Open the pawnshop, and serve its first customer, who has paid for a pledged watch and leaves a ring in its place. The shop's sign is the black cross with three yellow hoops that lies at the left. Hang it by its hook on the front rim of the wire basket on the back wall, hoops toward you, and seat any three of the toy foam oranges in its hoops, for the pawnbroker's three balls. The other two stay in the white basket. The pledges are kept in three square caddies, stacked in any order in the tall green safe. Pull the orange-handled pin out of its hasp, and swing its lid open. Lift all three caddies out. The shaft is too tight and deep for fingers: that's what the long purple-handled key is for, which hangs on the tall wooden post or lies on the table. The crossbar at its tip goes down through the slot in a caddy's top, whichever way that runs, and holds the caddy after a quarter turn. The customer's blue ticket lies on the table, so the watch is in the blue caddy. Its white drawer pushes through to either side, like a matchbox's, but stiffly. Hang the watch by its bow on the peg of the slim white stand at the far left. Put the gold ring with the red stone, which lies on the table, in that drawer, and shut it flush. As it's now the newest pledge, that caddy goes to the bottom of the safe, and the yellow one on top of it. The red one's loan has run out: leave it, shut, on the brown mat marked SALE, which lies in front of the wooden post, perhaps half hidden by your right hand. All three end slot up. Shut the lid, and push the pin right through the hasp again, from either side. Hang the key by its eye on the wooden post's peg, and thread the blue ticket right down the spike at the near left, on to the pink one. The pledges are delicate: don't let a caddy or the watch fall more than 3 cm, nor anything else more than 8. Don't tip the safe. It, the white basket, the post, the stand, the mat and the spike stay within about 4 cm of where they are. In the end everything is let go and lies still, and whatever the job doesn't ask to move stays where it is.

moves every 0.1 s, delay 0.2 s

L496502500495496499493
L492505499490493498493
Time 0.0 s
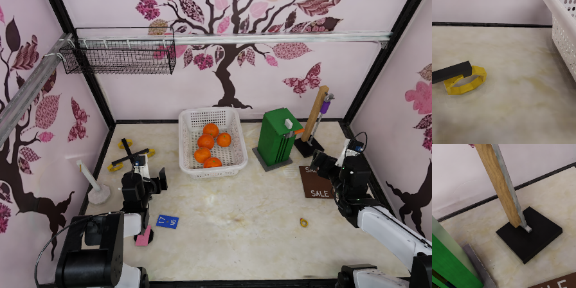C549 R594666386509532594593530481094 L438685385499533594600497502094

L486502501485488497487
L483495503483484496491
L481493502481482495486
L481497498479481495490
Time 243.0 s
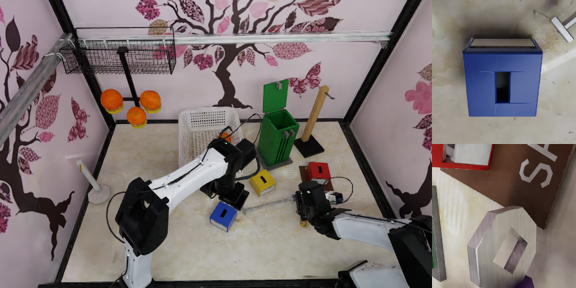C549 R576704368506568573521571432024 L505681350500600500588500452093

L502513502
L504525504501500499500
L503540504
L502549502
L502543502
L502537502
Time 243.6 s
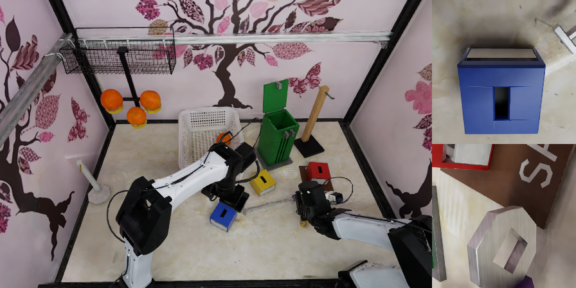C549 R576704368506568573521570432024 L505689350499600500588500452093

L502531502
L501529501
L500523500
L499520499
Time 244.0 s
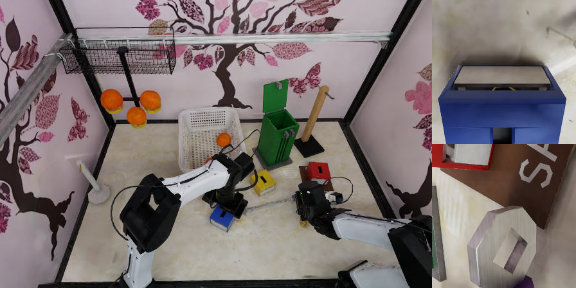C549 R576704368506568573521570432024 L506699351500600501588500452093

L499518498499501500500
L497518496
L496518495
L496517494
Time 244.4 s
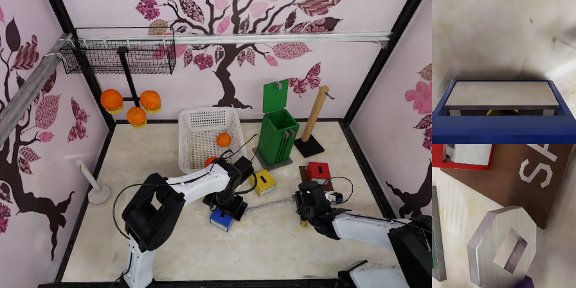C549 R576704368506568573521570432024 L506703352501600501587500452093

L496516495
L496516495498500502500
L496514494498500502500
L496511494
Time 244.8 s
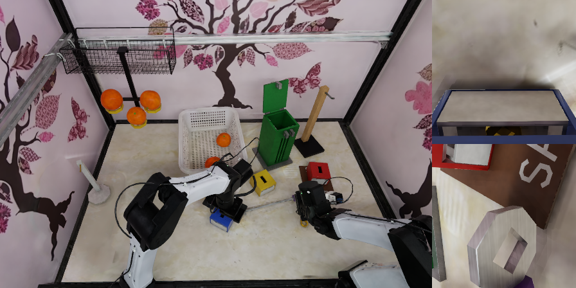C549 R576704368506568573521570432024 L506706351501600501587500451093

L495509494
L495507495
L494507494
L495506495
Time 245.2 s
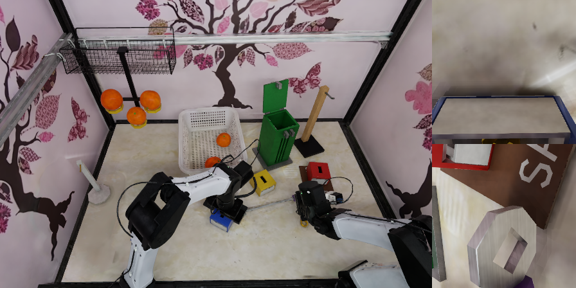C549 R576704368506568573521570432024 L506708351501600501587500451093

L497504497
L499501499
hold
hold
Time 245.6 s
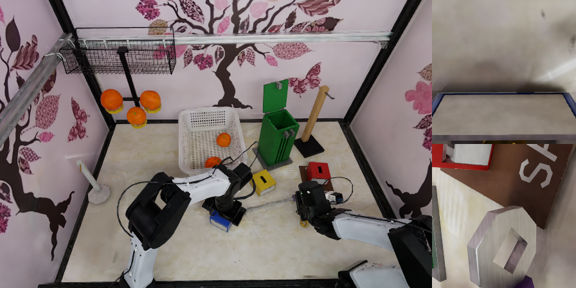C549 R576704368506568573521570432024 L505709350499600500587501451093

hold
L500500500499500500492
L500500500499500500492
L500500500500500500484
L500499500500500500484
L500498500500500499484
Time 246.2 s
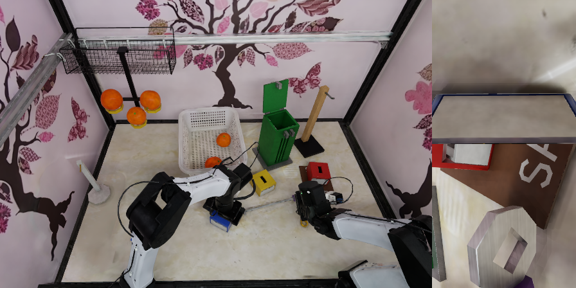C549 R576704368506568573521570432024 L505710350499600500587501451081

L500498500500500499484
L500499500500500499484
L500499500500500500492
L500498500500500500492
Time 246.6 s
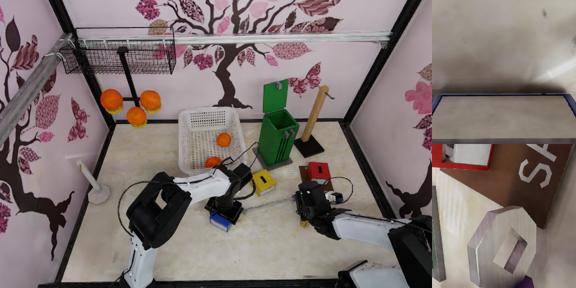C549 R576704368506568573521570432024 L505710350499600500587501451072

L500494500500501500492
L499490499
L500490500500508500490
L501489500500515500490
L501489500501522500490
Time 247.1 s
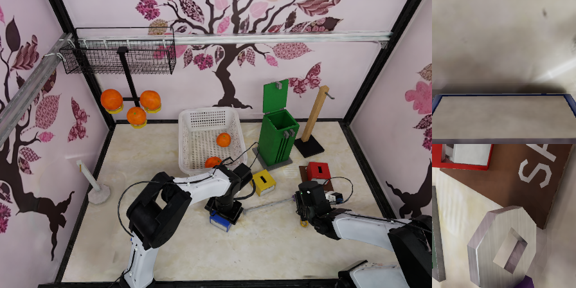C549 R576704368506568573521570432024 L505710350499600499587501450072

L502490501501526499490
L503490502502529498490
L504490501502530498490
L504490501502531498490
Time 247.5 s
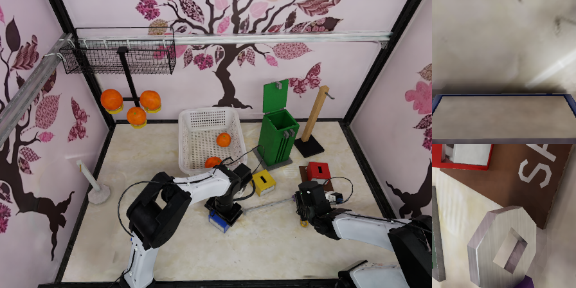C549 R576704368506568573521570432024 L504710349498600498574501433072

L504490501502531498490
L504490501502531498490
L504490500502531498490
L504490500502529498490
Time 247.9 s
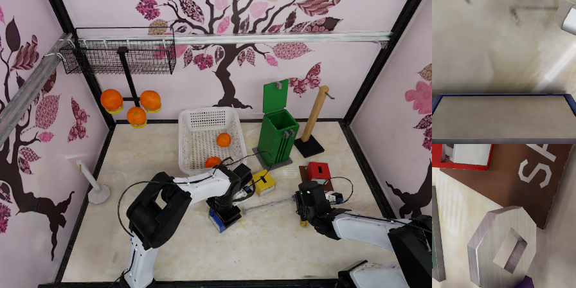C549 R576704368506568573521570432024 L504710349498600499553500415072

L505490499502526498490
L505491499502518498490
L504491499502512498490
L504490500502507497490
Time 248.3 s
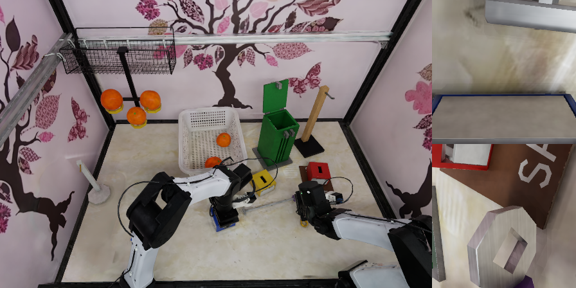C549 R576704368506568573521570432024 L504709349497600499532500405072

L504490500501504497490
L504491500501503497490
L504491500501502497490
L503491500501501497490
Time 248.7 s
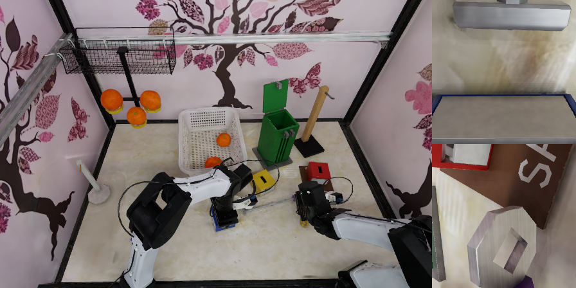C549 R576704368506568573521570432024 L504709349497600499527500404072

L503492500
L502495500
hold
hold
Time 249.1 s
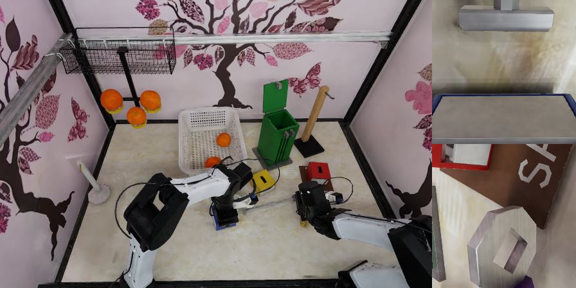C549 R576704368506568573521570432024 L505707349500600501526501404072

hold
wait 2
R494499499
R489498498
R484496498
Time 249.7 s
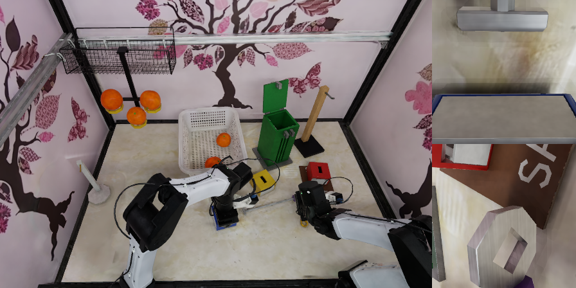C549 R576704368505568573522570432024 L505707349500600500526500404072

R484493500
R485491502501504501490
R485489504502505502490
R486491503502505502490
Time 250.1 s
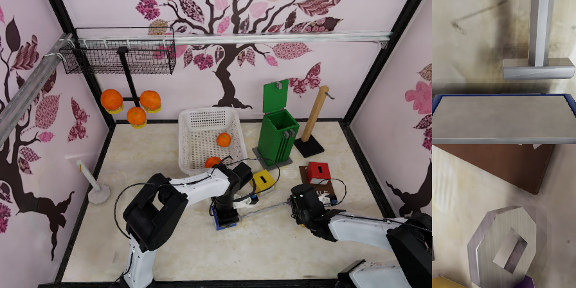C549 R569705365503570571525568431024 L505707349500600500526500404072

R486493502502505501490
R485493502502505501490
R482492502503504502490 L502500503
R481491503503504503490 L503500503
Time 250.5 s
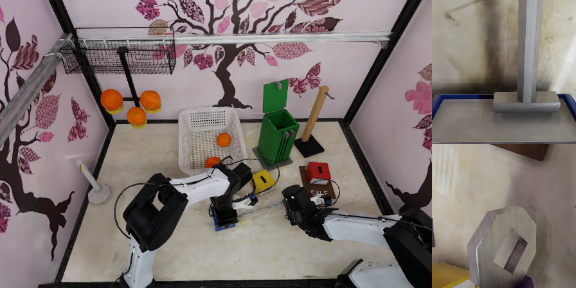C549 R565705364504571571525568431024 L504707348499600499526499404072

R481491502503504503490 L503500503
R482491503503504503490 L503500503
R483492503503504503490 L503500503
R487492503502504503490 L503500503
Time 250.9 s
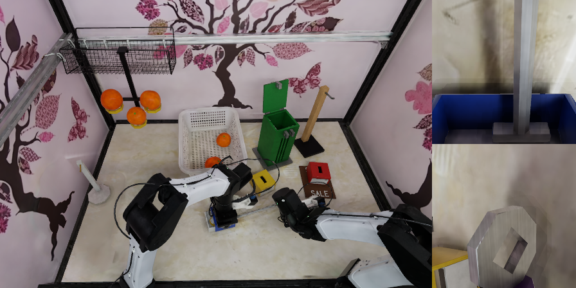C549 R559705362505570571525568431024 L504707348499600499526499404072

R488492504502503503490 L502500502
R489491504502503502490 L501500502
R487491504503502503490
R486492504503502503490
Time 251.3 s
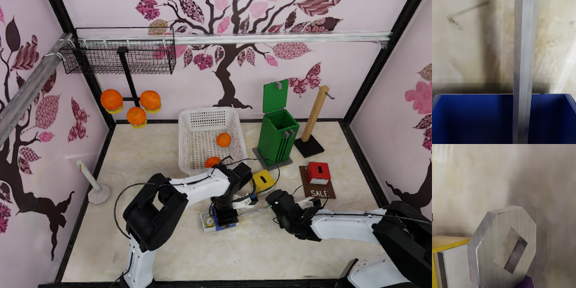C549 R557705361505570571525568431024 L505707348500600500526500404072

R487492504502502503490
R489492505502502503490
R492491506502502503490
R494492506502502503490
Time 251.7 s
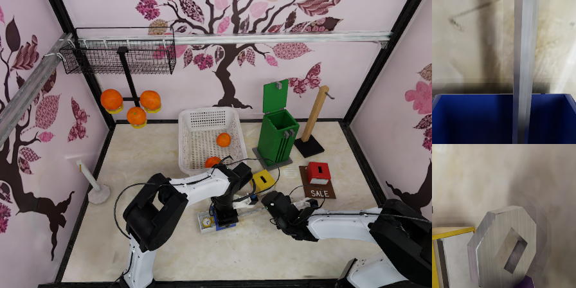C549 R554705361505570571525568431024 L505707349500600500526500404072

R495492506502502502490
R495492506503502502490
R494492506503502502490
R495492505503502503490
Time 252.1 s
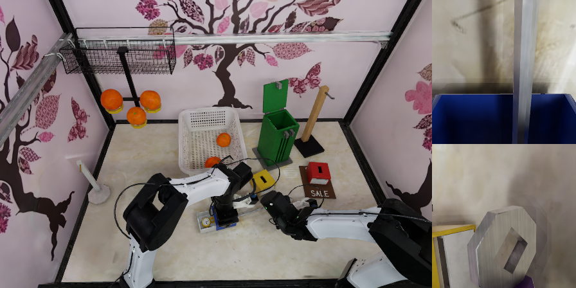C549 R554705361505570571525568431024 L505707349500600500526500404072

R496494504502501503490
R498496503
R498497502
R498497502
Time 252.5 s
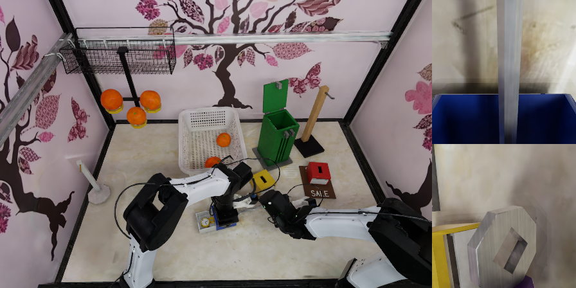C549 R553704362506569572523569431024 L505707349500600500526500404072

R498497502
R498497502
R499498501
R499498501
R499498501
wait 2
R509498504
R519498507500498500490
R531500509
